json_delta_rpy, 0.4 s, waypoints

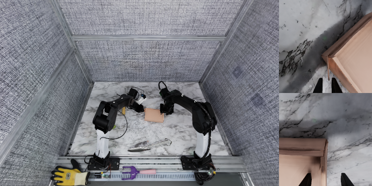R 344 -128 47, 0 8 -100, -14 -99 -8, 42. L 381 47 39, 8 -58 -81, -68 -62 38, 13. Camera -124 72 881, 64 0 -77, 0 -100 0

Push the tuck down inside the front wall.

{"right": {"position": {"x": 0.1, "y": 0.2, "z": 0.0}, "rotation": {"roll": 0.0, "pitch": -0.1, "yaw": 0.1}}, "left": {"position": {"x": 6.3, "y": 3.6, "z": 20.1}, "rotation": {"roll": -1.9, "pitch": -3.0, "yaw": -0.8}}}
